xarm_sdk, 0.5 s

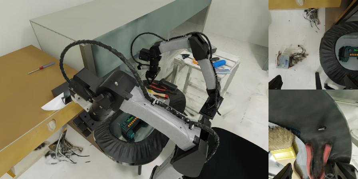R 403 -236 62, 3 1 -100, 16 -99 -1, 65. L 280 358 321, 49 3 -87, 3 -100 -2, 93. Camera -56 551 795, 46 -58 -67, -79 -61 0
right.set_servo_cartesian([403.2, -235.9, 61.6, -179.5, -1.7, 9.4])
right.set_gripper_position(596)
left.set_servo_cartesian([279.9, 358.5, 320.6, -178.9, -29.5, 1.0])
left.set_gripper_position(850)

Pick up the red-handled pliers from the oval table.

right.set_servo_cartesian([407.8, -240.9, 63.1, -179.8, -2.0, 8.8])
right.set_gripper_position(599)
left.set_servo_cartesian([279.8, 358.4, 320.6, -178.9, -29.5, 1.0])
